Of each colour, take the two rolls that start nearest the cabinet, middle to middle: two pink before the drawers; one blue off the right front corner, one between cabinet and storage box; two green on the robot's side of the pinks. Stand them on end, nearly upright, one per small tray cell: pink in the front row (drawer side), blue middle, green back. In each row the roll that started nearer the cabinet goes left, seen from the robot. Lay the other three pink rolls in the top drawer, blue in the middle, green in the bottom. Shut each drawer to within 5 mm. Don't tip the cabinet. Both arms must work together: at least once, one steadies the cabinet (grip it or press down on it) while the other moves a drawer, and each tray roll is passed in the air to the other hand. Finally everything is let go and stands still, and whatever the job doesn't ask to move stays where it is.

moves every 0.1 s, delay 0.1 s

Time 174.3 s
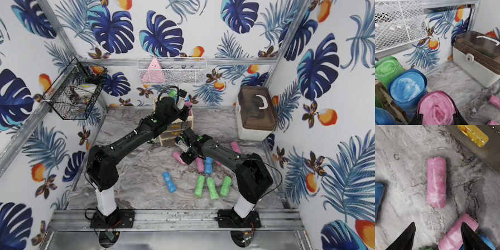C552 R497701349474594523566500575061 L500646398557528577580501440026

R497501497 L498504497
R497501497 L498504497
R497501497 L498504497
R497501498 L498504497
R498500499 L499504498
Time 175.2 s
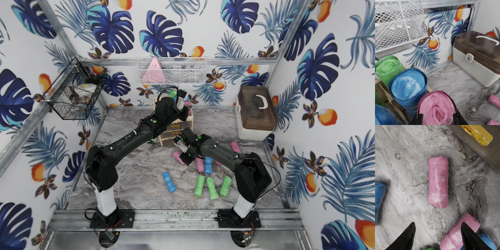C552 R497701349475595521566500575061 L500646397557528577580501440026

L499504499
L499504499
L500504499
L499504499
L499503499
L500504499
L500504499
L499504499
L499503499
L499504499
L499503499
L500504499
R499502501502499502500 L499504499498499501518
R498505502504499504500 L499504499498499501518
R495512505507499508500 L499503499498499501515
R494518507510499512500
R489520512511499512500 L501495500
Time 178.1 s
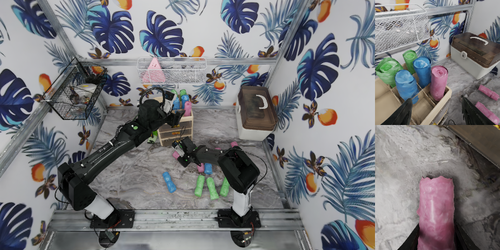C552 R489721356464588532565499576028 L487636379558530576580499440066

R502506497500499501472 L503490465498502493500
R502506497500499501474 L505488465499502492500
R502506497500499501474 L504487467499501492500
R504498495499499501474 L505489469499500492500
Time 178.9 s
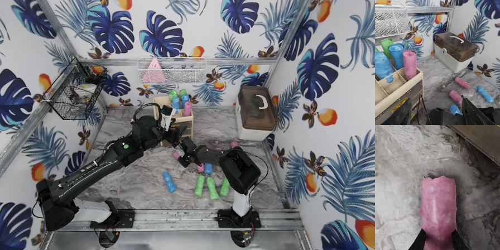C552 R490717355464588531565500576027 L491634356567528569574488434067

R507456494507497511490 L509491496501497494500
R508459496510497515490 L508489499502497494500
R510458498513496519490 L506487501502497494500
R506452504516494524490 L505488503502497494500
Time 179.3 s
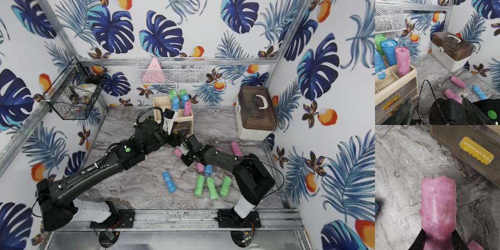C552 R494706352456582536565502576027 L494635353567528569574486434067

R502446509520493527490 L503489504502497495500
R501443511521493528490 L504489504502498496500
R501442510522492528490 L504490503502498496500
R501440510523492528490 L504490503502499496500
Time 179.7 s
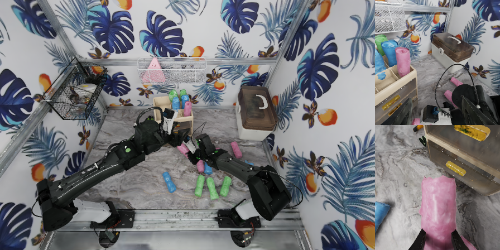C552 R498693356436562546563507577027 L493635353567527569574485435067

R502439509524491528490 L504490503502499496500
R503438507525491528490 L504490503502499496500
R504437507525491528490 L504490503502499496500
R505434506525492528490 L504490503502498496500
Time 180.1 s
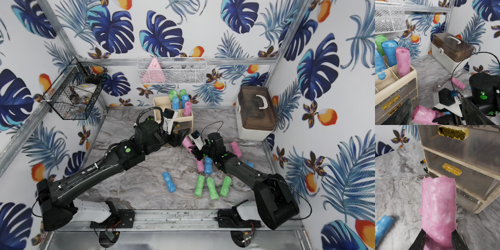C552 R501683359424540552559509580027 L493634353567527569574485435067

R506432505526492528490 L504491503502499497500
R507432503526492528490 L503493503502499498500
R507434502525492528490 L503495503
R506441501523492525490 L503495503
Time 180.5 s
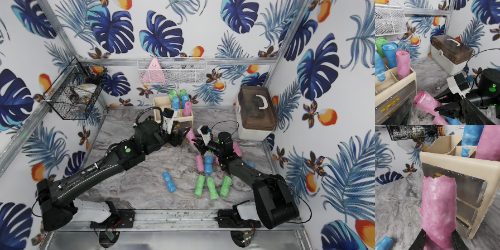C552 R503668364416510554555509583027 L494633354567525570574484435067

R504451497520494520490 L502496503
R504455494518495517490 L502497503
R503458493517496515490 L502496503
R504464494515497513490 L502497503
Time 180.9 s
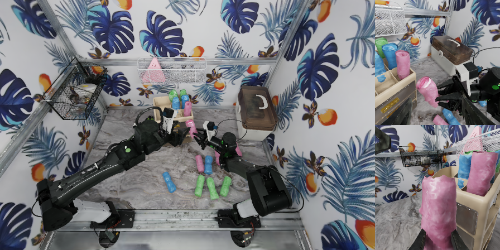C552 R503658365414489550549508587027 L494633354567525570574484435067

R505469496513498511490 L502497502
R505470496513499510490 L502497502
R506472496512499508490 L502497503
R505473497511500508490 L502497503
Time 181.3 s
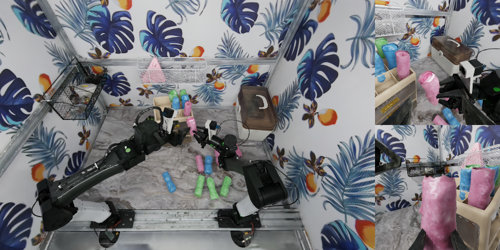C552 R503654366414478547546507588027 L494633354567525570574484435067

R505474497511500507490 L502497503
R504475498510500507490 L502497502
R504477498510500507490 L502497502
R504480497508501505490 L502497502
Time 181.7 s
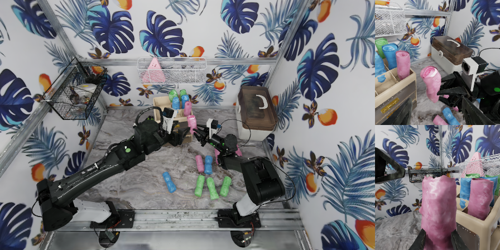C552 R503651366415473545545505589027 L494633354567525570574484435067

R505484497507501504490 L502498502
R505486497506502503490 L502498502
R505486497506502503490 L502498502
R505488498506502503490 L502498502
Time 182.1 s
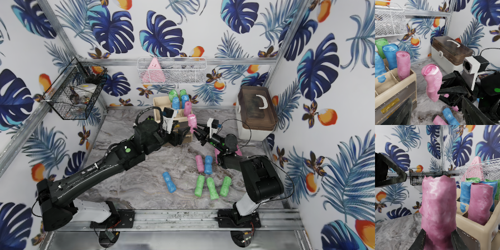C552 R503650366415471544545505589027 L494633354567524570574484435067

R505488498506502502490 L502498502
R505489498505502502490 L502498502
R505489498505502502490 L502497501
R505489498505502502490 L502497501
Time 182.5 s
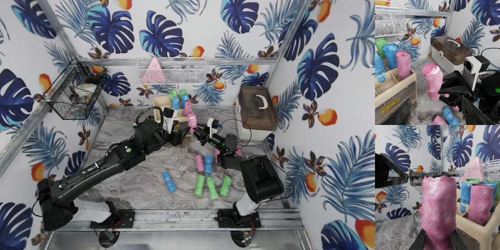C552 R503650366415470544545505589027 L494633354567525570574484435067

R505489498505502502490 L502497501
R505489498505502502490 L501496500
R505489498505502502490 L501496500
R504490498504502502490 L501496500
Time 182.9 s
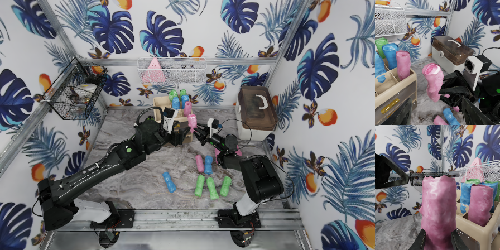C552 R503649365415469543545503589027 L494633354566525571575484435067

R503492499503502502490 L501496500
R503494499502501501490 L501496500
R502495499 L501496500
R502495499 L501496500
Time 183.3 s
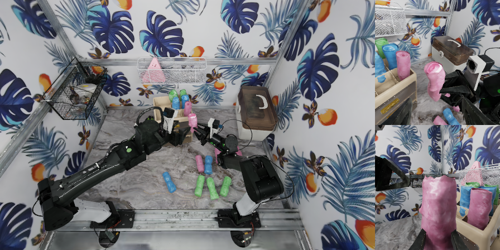C552 R503648365416468543545502589027 L494633354567524571575484435067

R502496499 L501497500
R502496499 L500498500
R502495499
R502496499
R502496499
R502496499
R502495499
R502496499
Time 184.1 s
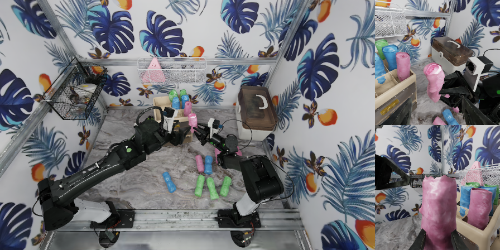C552 R503648365416468543545503589027 L494632354567524571574484435067

R502496499
R502495499
R502496499 L503501504
R501496499 L507503508499500500500
R501496499 L515506519497500499500
R501496499 L521510526496501499500
R501496499 L524511530496501498500
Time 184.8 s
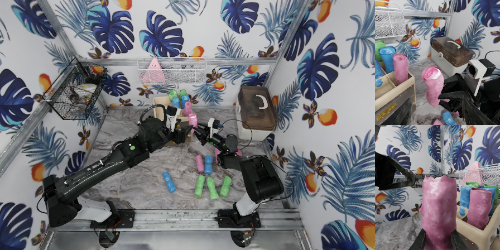C552 R503648365416468544545503589027 L499633359566525571575483436067

R501496499 L523512529496501498500
R501496499 L520508523497502498500
R501496499 L518504518499502498500
R501496499 L512501511
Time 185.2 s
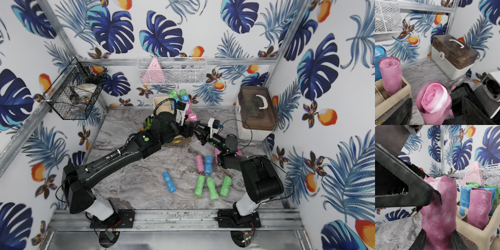C552 R503648365416468544545502589027 L506638367566527570575481437067

R501497499 L508500508
L504500504499501499460
L502500503499501499460
L501501502499501499460
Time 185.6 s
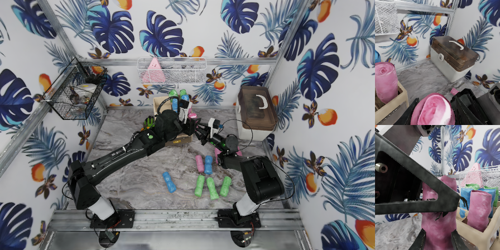C552 R504647365416467543545502589027 L508637369566526570575481436029

L501502501499501499471
L501503501499501499475
L501502501499501499476
L501502501499501500476
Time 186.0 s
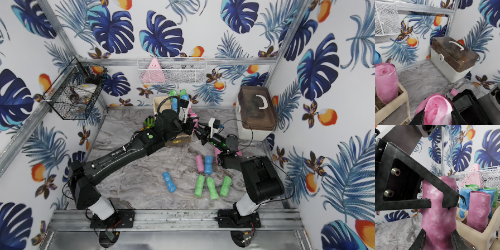C552 R504647365416467543546502589027 L508637369566526570575480436024

R499501500500500500536 L501503501
R499501500500500500536 L501503501
R499501500500500500529 L501502500
R499502500
R499503500
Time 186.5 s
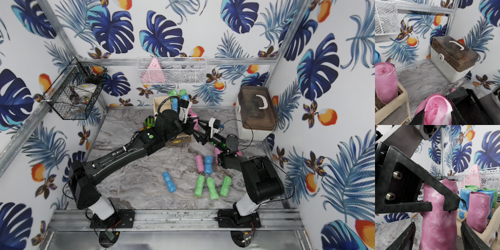C552 R504646365417466544546501589061 L508638369566526570575480436024

R499503501
R499503501
R503503499498501498500
R507504497496503496500
R518505492493506491500 L496499504
R526510489489509487500 L493498508
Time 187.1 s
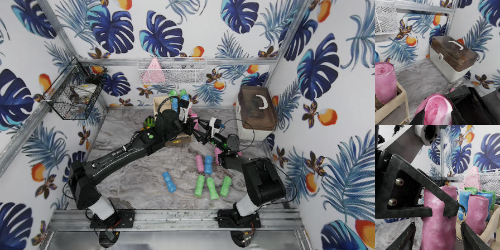C552 R506643364417467545548499588061 L508638369567527569574480436024

R528518491485511484500 L480494515500499503490
R525528496481510482500 L471491519499499506490
R516538502480507484500 L474493516499499507490
R513542506478506485500 L473493516501500508490
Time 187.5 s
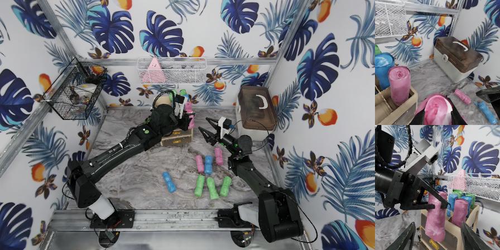C552 R517638359422478558560496580061 L500634376564528571577480439024

R513537505480505486500 L473497516502500510490
R514527502484505487500 L473499516502501511490
R511519499488504489500 L477498521504500510490
R505519499490502492500 L484500521505500509490
